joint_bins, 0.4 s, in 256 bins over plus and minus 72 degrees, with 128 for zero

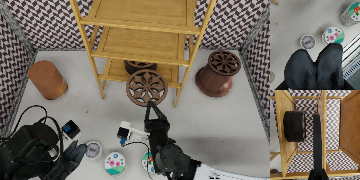R joints 66 76 32 51 56 -96, 271 -51 276, 99 16 5, -5 0 100, 9. L joints -49 52 73 -87 -3 -6, 119 190 265, 31 -28 -91, -67 -74 0, 73. Camera 2 -8 830, 51 1 -86, 1 -100 -1

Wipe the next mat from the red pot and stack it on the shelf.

128 131 131 129 129 128 0 128 128 128 128 128 128 87
